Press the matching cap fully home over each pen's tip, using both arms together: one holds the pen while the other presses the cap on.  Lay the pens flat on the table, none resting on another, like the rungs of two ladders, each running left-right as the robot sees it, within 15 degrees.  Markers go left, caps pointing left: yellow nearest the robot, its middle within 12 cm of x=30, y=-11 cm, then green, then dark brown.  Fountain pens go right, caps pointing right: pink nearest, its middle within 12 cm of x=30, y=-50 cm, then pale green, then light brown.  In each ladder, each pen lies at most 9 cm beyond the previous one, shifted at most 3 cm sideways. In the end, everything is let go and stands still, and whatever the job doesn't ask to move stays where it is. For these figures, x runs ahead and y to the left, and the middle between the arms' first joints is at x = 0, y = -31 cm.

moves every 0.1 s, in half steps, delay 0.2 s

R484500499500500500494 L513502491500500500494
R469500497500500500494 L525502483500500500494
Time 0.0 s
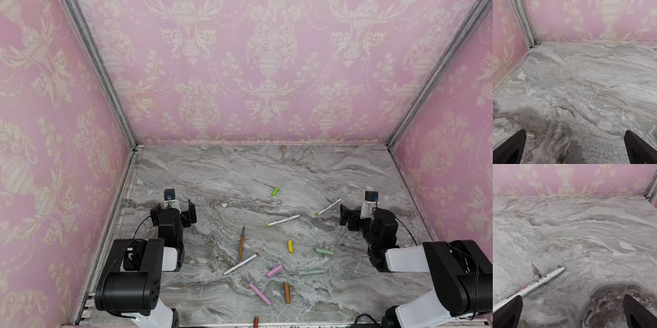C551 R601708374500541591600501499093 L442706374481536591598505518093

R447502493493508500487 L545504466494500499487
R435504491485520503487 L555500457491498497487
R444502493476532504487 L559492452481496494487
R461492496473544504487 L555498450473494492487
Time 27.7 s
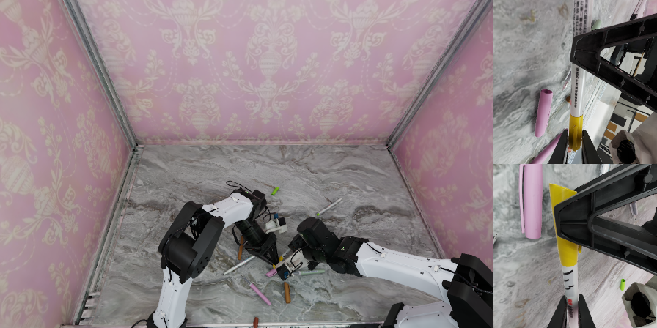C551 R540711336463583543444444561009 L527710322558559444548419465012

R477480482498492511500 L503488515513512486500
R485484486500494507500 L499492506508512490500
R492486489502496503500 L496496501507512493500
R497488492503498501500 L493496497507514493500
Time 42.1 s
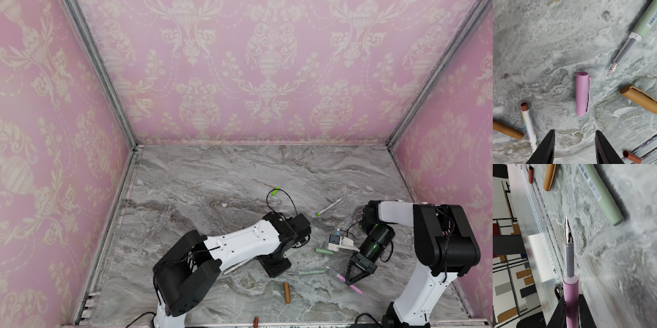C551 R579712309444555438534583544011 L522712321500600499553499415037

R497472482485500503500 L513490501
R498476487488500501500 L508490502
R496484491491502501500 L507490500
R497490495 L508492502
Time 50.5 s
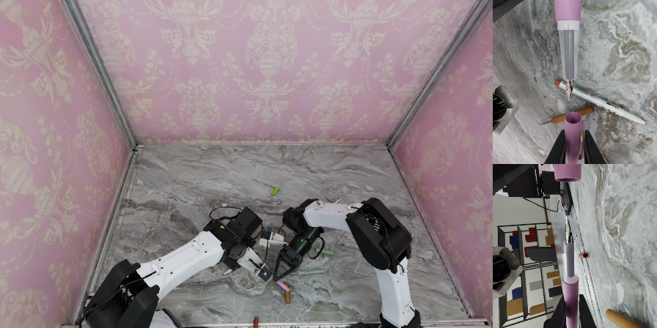C551 R524707310437531429521595523011 L502708330520595523437530428016

L516500489
L514500493
L508500497
L503500501
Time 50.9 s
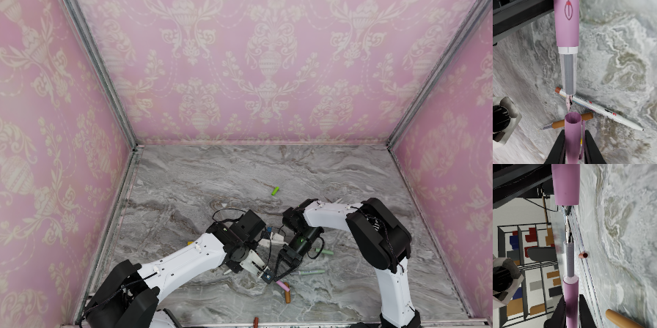C551 R524708310437531429521595523011 L505708328521595522437530428016

hold
hold
L504500499
L508500497
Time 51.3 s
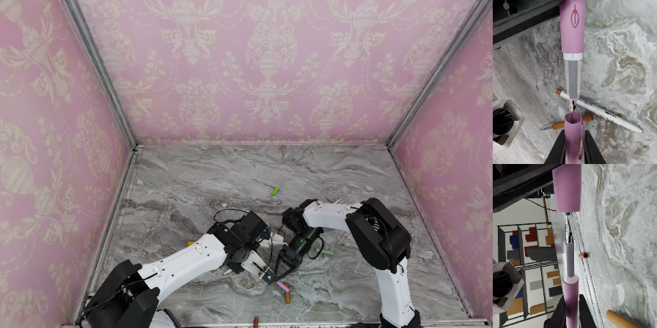C551 R524707310437531428521595523011 L505708328521595522438530428016

R499500503 L513500494
R498500504 L515498490
R488500511 L513498491
R481500518 L510500490
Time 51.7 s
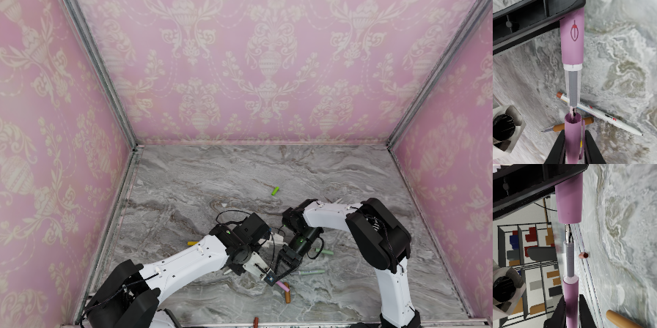C551 R524707310437531429521595523011 L507708327521595523437531428016

R476502522 L507500493
R476500519 L504502492
R468500527501510502500 L521502478491506494500
R459500536503522505500 L538500464483510485500
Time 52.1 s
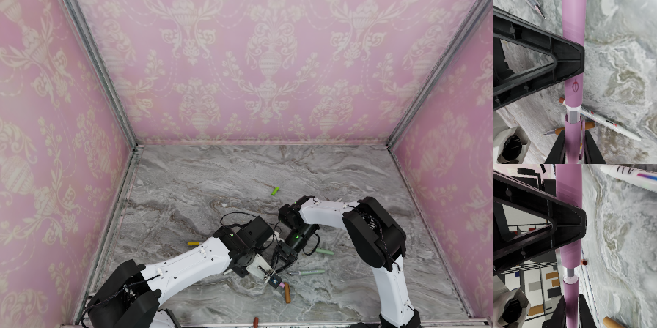C551 R520707314437531429520595524011 L509708325521595524438531428016

R447498546506534508500 L555500450476514475500
R437492563511542512500 L577492439469518463500
R443486569512534514500 L582486443473516458500
R451484570515526514500 L581482449476514458500
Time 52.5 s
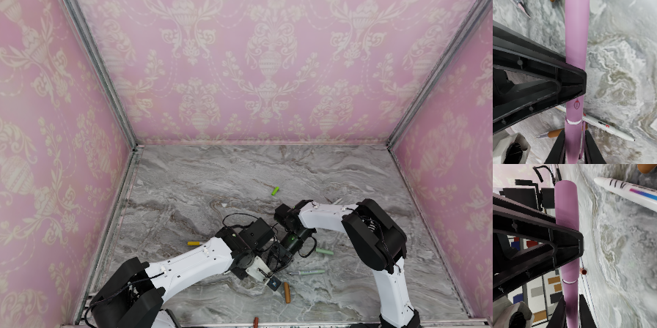C551 R517709313433531433523595520011 L507710324517596521436527428016

R455482572521518517500 L585478451478514457500
R462480575527516518500 L592472453478514454500
R484482557530502516500 L576472469485512464500
R499484544529492514500 L564472480491508470500
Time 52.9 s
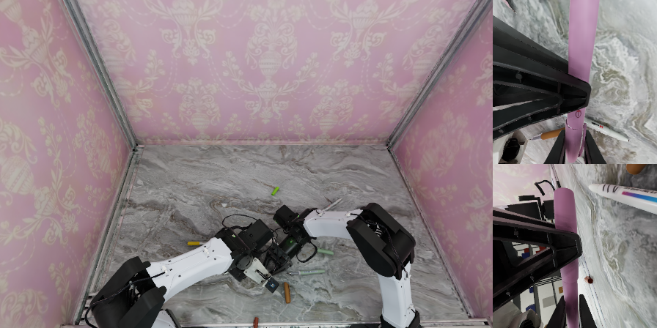C551 R514710313428527436527596510011 L505712323515597520436525427016

R510484532528484512500 L552472488495506475500
R508486529525488515500 L551474486496508476500
R514490517522486514500 L542476490499510481500
R517492507518486512500 L531478496501510487500
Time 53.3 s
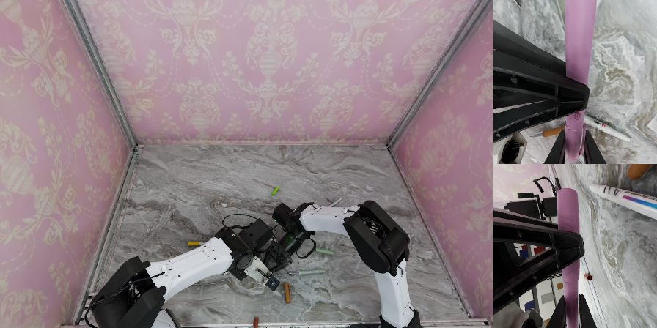C551 R515709314432529433528595513011 L506711324515597521438526426016

R517494500515484511500 L520482498502508492500
R518494495514484510500 L513482501503508493500
R520496491513484508500 L508484504505506497500
R521498485511484505500 L502486506506506501500
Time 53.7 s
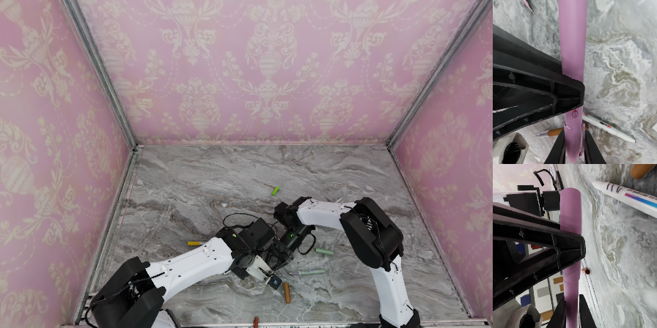C551 R517708315434529430525595517011 L507710325517596523439528426016

R524500481509482503500 L494488509507504503500
R526500477507482500500 L489490512509504506500
R523502477506484498500 L486494512507504507500
R523502477505486497500 L485494510507504507500
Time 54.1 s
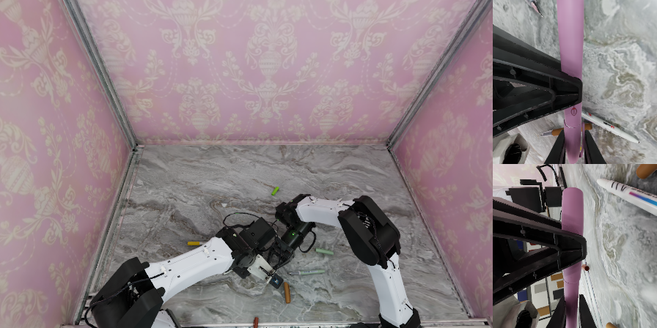C551 R518707316436529429521596519011 L509709325518595524439530426016

R520502479505488497500 L487494509507504507500
R520502479505488497500 L487494509507506507500
R518502480505488497500 L487494509507506507500
R518502480505488497500 L485494510507506507500
